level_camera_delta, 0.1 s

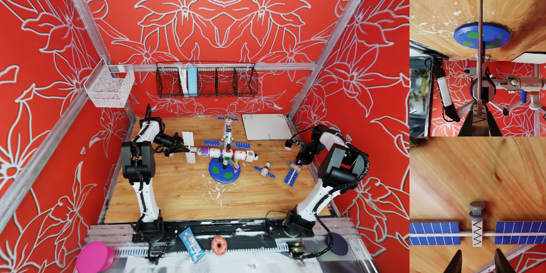R 529 791 483, -7 100 6, 63 -1 78, 37. L -83 688 489, 87 48 -10, 9 3 100, 16. Camera 863, 0 77 64, 100 -1 0

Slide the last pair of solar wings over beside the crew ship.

R500500500500500500501 L500497502501499498484
